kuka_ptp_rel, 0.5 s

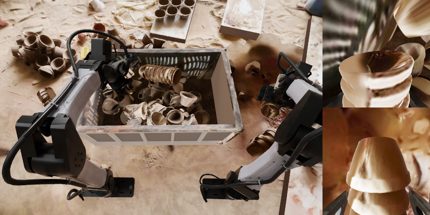R joints -31 111 71 -29 5 -10, 360 -460 31, 27 -26 -93, -38 -91 14, 90. L joints -3 97 73 -36 2 49, 424 206 133, 51 -5 -86, -69 -63 -37, 70. Camera 0 0 748, 41 4 -91, 1 -100 -4

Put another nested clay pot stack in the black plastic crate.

R: GRIP(49.2)
L: PTP_REL {A1 0.03, A2 0.04, A3 -0.01, A4 0.23, A5 0.02, A6 -0.29}
L: GRIP(85.3)
